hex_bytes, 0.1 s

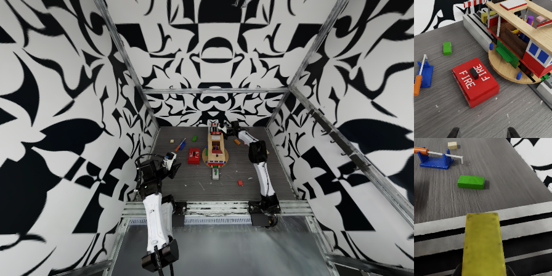R 102 815 687, -89 43 18, 19 0 98, 28. L -180 663 326, 48 46 75, 84 0 -54, 36. Camera 904, 1 78 62, 100 -1 0

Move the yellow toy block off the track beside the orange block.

81E8027F57FD8047FAFFF800800800800800800982
